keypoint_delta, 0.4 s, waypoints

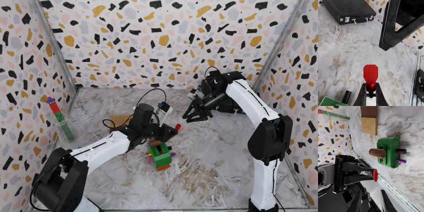R 137 616 486, -76 61 -22, 62 79 2, 29. L 82 665 447, 81 46 36, 56 -44 -70, 14. Camera 848, 2 75 66, 100 -3 0

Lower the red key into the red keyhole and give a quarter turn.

R500500500503504500497496500 L500496501493504511509492491
